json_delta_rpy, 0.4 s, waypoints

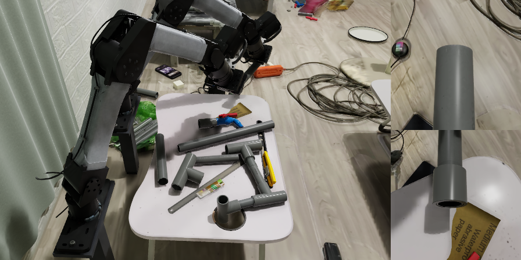R 352 218 112, 30 58 -75, 89 -46 0, 66. L 477 480 69, 29 60 -75, 89 -45 -1, 26. Camera 275 -654 653, -3 77 -64, 100 4 0

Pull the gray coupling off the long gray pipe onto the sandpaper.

{"right": {"position": {"x": 11.1, "y": 22.1, "z": 1.2}, "rotation": {"roll": 2.0, "pitch": -0.9, "yaw": 0.7}}, "left": {"position": {"x": 0.8, "y": -0.8, "z": 3.0}, "rotation": {"roll": 0.1, "pitch": -0.3, "yaw": 0.0}, "grip": 0.00}}
